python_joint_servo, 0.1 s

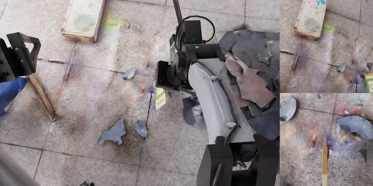R joints 12 101 79 -55 -15 8, 354 -5 117, 15 31 -94, 13 -95 -29, 3. L joints 50 81 111 -86 40 20, 260 283 392, 76 -7 -64, 16 -94 30, 84. Camera 51 19 809, 35 5 -94, 15 -99 0
right.servo_j([0.216, 1.760, 1.385, -0.960, -0.263, 0.143])
right.gripper.move(0.003)
left.servo_j([0.880, 1.413, 1.942, -1.494, 0.701, 0.355])
left.gripper.move(0.084)

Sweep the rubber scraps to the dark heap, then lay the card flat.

right.servo_j([0.369, 1.959, 1.575, -0.893, -0.234, 0.370])
right.gripper.move(0.000)
